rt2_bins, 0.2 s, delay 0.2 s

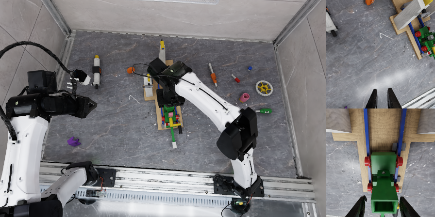R 309 1 109, 2 2 -100, 19 -98 -2, 50. L 250 285 199, 38 -36 -85, -27 -93 27, 14. Camera 23 20 829, 34 1 -94, 6 -100 1

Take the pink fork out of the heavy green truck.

0 117 123 133 127 102 137 145 128 128 128 128 128 128 217
